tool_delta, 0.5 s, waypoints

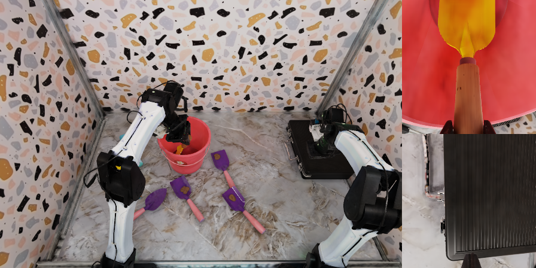R 458 741 531, 16 93 33, 98 -18 1, 0. L -52 665 543, 38 92 12, 15 -18 97, 22. Camera 876, 0 76 65, 100 0 0

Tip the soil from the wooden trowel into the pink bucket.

R500500500500500500500 L489504492493506508478
